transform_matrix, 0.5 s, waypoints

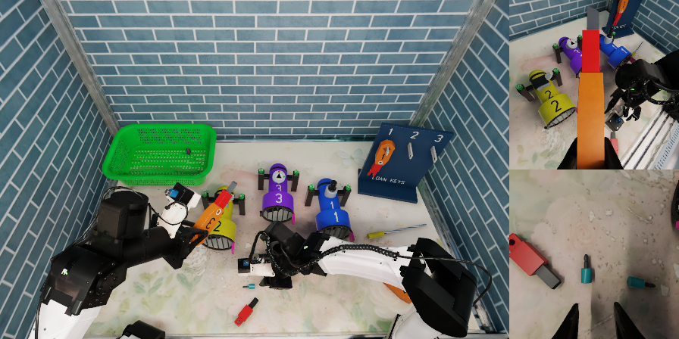R 179 22 50, 2 48 -88, 100 7 6, 34. L 187 160 314, 52 -62 -59, -66 -73 18, 18. Camera -106 45 886, 63 0 -78, -1 -100 0
right matrix: -0.087 0.996 0.018 0.179 0.873 0.067 0.483 0.022 0.480 0.058 -0.875 0.050; gripper: 0.034
left matrix: 0.540 -0.665 0.516 0.187 -0.305 -0.726 -0.616 0.160 0.785 0.175 -0.595 0.314; gripper: 0.018

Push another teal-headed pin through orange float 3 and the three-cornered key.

right matrix: -0.066 0.997 -0.032 0.170 0.867 0.073 0.493 0.026 0.494 0.005 -0.869 0.049
left matrix: 0.547 -0.652 0.525 0.186 -0.318 -0.742 -0.591 0.166 0.775 0.156 -0.613 0.309; gripper: 0.000
